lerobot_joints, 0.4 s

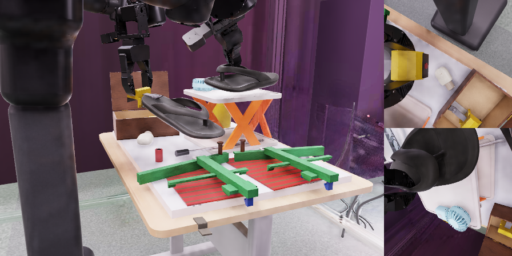R joints -70 -42 67 -103 46 -27 50, 531 -12 275, 49 51 -71, -16 85 50, 6. L joints -87 36 -95 -124 -23 -60 -82, 250 80 187, 9 0 -100, 86 50 7, 54. Camera 0 -954 336, 37 90 -24, 92 -38 0
{"right_j1.pos": -69.8, "right_j2.pos": -42.3, "right_j3.pos": 66.6, "right_j4.pos": -102.6, "right_j5.pos": 46.3, "right_j6.pos": -27.2, "right_j7.pos": 50.2, "right_grip.pos": 6, "left_j1.pos": -87.1, "left_j2.pos": 35.5, "left_j3.pos": -95.2, "left_j4.pos": -123.8, "left_j5.pos": -22.5, "left_j6.pos": -60.3, "left_j7.pos": -81.8, "left_grip.pos": 57}

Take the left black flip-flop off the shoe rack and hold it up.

{"right_j1.pos": -71.3, "right_j2.pos": -50.6, "right_j3.pos": 64.7, "right_j4.pos": -103.6, "right_j5.pos": 44.2, "right_j6.pos": -36.6, "right_j7.pos": 43.4, "right_grip.pos": 0, "left_j1.pos": -87.1, "left_j2.pos": 35.5, "left_j3.pos": -95.2, "left_j4.pos": -123.8, "left_j5.pos": -22.5, "left_j6.pos": -60.3, "left_j7.pos": -81.8, "left_grip.pos": 14}
